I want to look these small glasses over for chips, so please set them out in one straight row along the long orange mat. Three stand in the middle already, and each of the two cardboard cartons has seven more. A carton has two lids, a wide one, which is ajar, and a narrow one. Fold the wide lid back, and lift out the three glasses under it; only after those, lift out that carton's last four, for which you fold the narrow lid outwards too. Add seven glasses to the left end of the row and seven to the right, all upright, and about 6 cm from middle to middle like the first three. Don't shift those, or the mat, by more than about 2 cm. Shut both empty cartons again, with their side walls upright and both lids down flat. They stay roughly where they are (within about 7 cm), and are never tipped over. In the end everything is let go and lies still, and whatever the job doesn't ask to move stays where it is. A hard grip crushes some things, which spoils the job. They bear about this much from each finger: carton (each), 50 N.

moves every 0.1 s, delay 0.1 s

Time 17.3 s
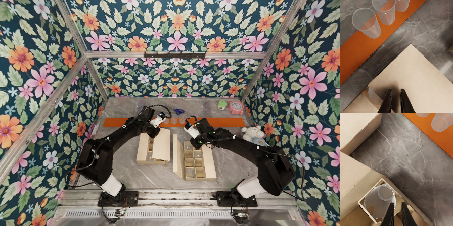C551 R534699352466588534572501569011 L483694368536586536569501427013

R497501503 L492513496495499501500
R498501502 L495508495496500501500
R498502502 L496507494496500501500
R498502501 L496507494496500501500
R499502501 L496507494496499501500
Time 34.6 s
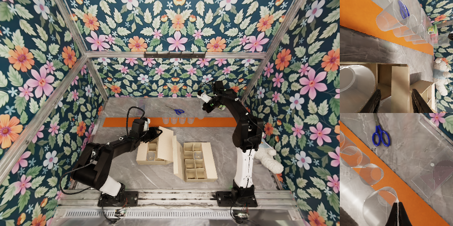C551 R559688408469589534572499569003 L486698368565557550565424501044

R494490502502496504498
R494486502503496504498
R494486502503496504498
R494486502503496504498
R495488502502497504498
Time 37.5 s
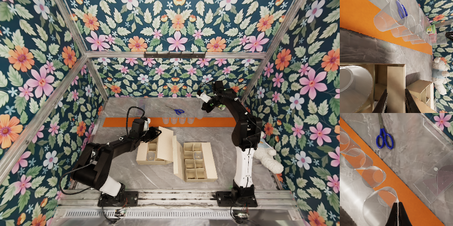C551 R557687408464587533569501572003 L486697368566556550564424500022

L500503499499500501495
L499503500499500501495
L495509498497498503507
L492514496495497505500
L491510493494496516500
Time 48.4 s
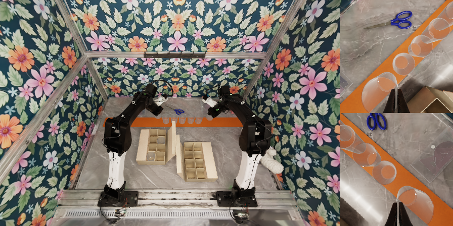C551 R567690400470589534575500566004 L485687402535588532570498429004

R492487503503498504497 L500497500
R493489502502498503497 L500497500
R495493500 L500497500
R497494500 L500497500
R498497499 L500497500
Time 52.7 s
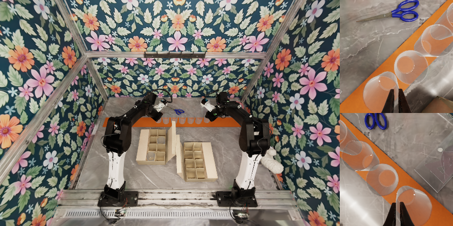C551 R565700401467586538574499567013 L485701402536587535570500429013

R501499486490500499500 L495493484491500503500
R502480492492502499500 L496475487492500502500
R502465499495503500500 L497462492495500502500
R502461495500511500500 L499460484499500501500
R503463487502519500500 L500464474501500500500
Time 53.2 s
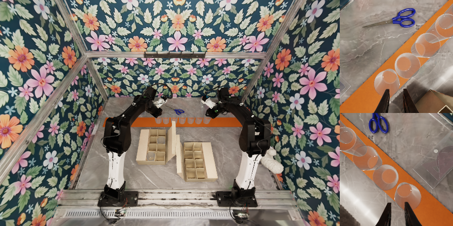C551 R565691401467587537575500567019 L485690403536587535570499429019

R503480461501529501500 L500485450500500500492
R502492445501536502500 L502504435500500500492
R502507431499539502500 L503528424497500501495
R503510431500540501500 L504537427
R504513433501539501540 L502543448499499502500
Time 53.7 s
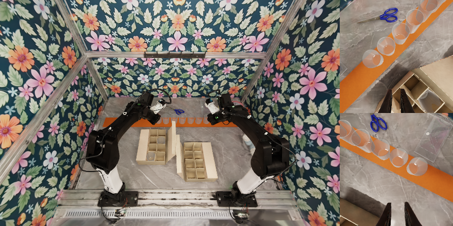C551 R563682379480586547591498542019 L484682380538585537569501427012

R506516433501538500540 L501547464499498502500
R507518434501536500531 L501543478497498503500
R508520434501534500511 L500540481495499504500
R505525439501529500505 L500526488496499503500
R501528443502525500500 L499519492497498503500
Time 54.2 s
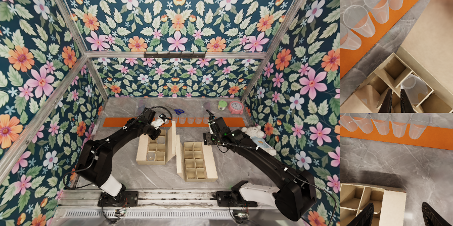C551 R558685349494584553599500511068 L484694365538586534568500426012

R503536462500516498500 L498515495498498502500
R506541477498509496500 L497515494497498503500
R511532493498508496500 L497515493497499503500
R507518500500506497500 L496516493496499503500
R503507505501505498500 L497514494496499503500
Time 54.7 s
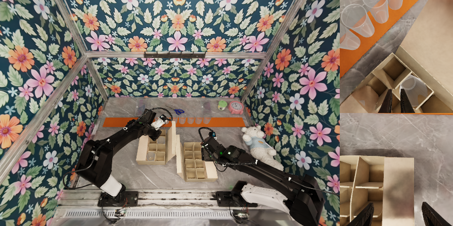C551 R557696334500586552600499502068 L485695365537586535568500427012

R503507504501504497500 L498510496497499502500
R505508503500503497500 L499507498
R505507502500503497500 L499507498
R505507501499503497500 L499506498
R504505501499502497500 L499506498
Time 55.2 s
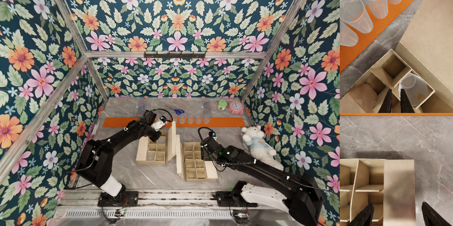C551 R557697335501585553600499500068 L484697364536587534569500427012

R503504500 L499504499
R502501500 L500502499
hold
hold
hold
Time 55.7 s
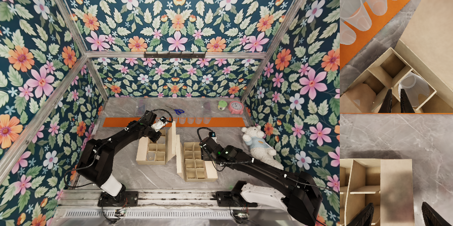C551 R557698335504585552600497498068 L484698364535588533569499427012

L503503498501501500500
L505507496502502499500
L505510497
L503509500
L503505504503500499500
L503505505
L502505503501500499500
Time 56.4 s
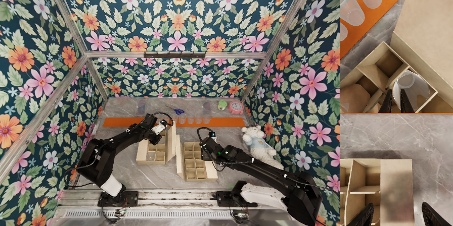C551 R557698335504585552600497498068 L485702361535588532568499426012

L501506501
L500505500
L499504500
L499504500
L499504500
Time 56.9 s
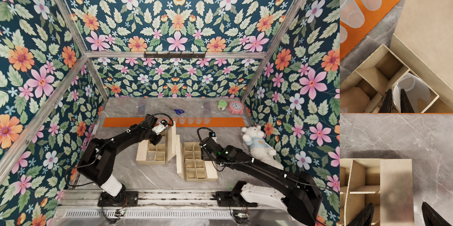C551 R558698335504585552600497498068 L485703362536587533568500426012

L499504499
L499504499
L499504499
L499504499
L500504498
L501504497500501501500
L502505496
L502506494500502501500
L502506494499502501488
L502506494499502500488
L502506492497502500500
L501507489495502501500
L498499489494501502500
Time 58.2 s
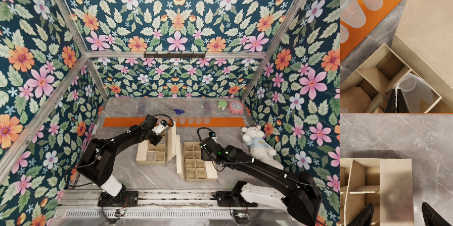C551 R558698335504585552600497498068 L485704362536587534568501427003

L496490489492501503498
L497473490491501503498
L498456491492501503498
L500443493495501501498
L499437493497501500498
L500434496501503498498
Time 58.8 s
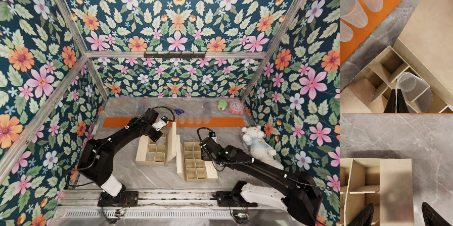C551 R558698335504585552600497498068 L485693362532591527568498427003

L502431499503505497498
L494446521506506496498
L484463541507507495498
L471489557504505497498
L466508562501504499498
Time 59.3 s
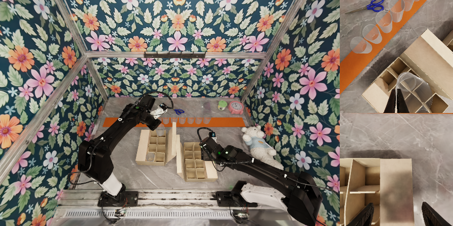C551 R558698335504585552600497498068 L482675371535588531567500426003

L468510559499505499498
L470505557500506498498
L470496561503505497498
L469493564505504496498
L478501550504503497498
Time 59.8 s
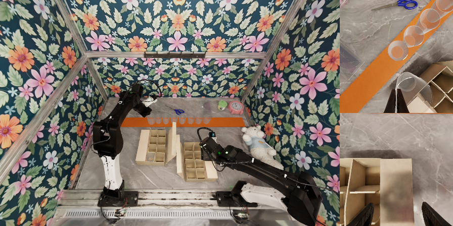C551 R558698335504585552600497498068 L467684398533590529568498427003

L486510533503502497498
L497507511501503497498
L502498504502503497498
L505489503504503497498
L506488503504503497498
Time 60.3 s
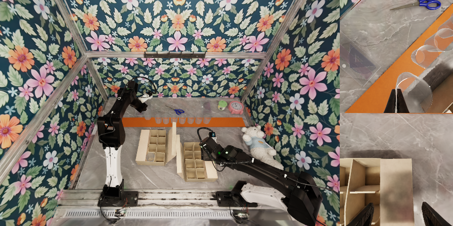C551 R558698335504585552600497498068 L460689409533590529569498428003

L506488503504503497498
L506488503504503497499
L505489503504503497498
L503490502503502498498
L502490502
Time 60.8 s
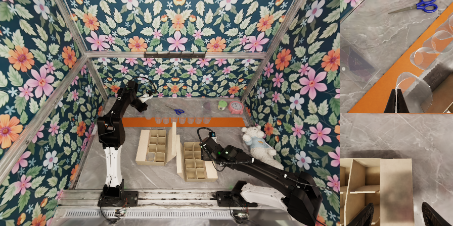C551 R558698335504585552600497498068 L461689410536589530568497426003

L501491501
L500492501
L500494500
L500495500
L500495500
L499496500
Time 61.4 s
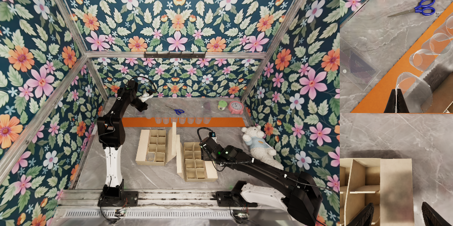C551 R558698335504585552600497498068 L462688410537588531567498426003

L499497499
L499498499
L500498499
L500498499
L500498499
hold
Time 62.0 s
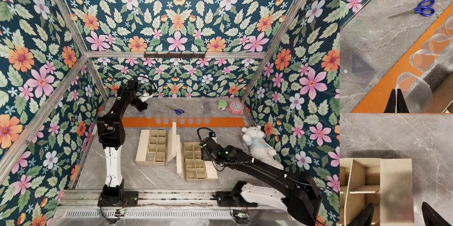C551 R558698335504585552600497498068 L462687410537588531567498426003

hold
hold
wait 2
L500512507503500500499
L501523514506500500499
L501536511504500500499
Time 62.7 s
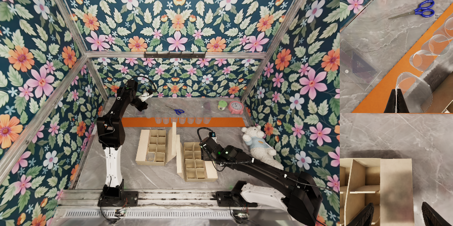C551 R558698335504585552600497498068 L462687410537587532567499426003

L501543507
L500537504501499500499
L500530503500499500499
L500520504
L500519503
